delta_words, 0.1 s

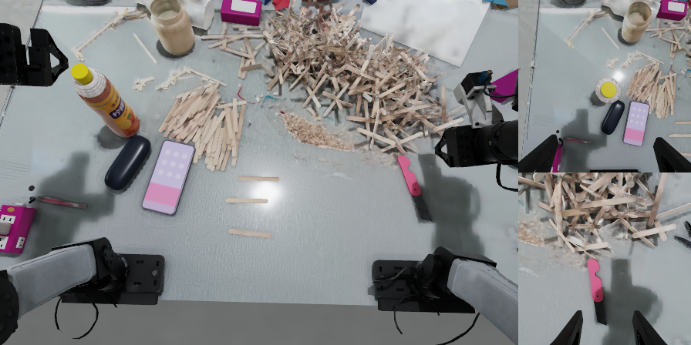R 358 578 222, -5 96 28, 99 2 11, 49. L -320 397 281, 3 87 49, 100 -1 -6, 95. Camera 717, 0 96 29, 100 0 0

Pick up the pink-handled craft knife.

R left 7 down 33 near 14 ccw 3 tipright 1 close 1
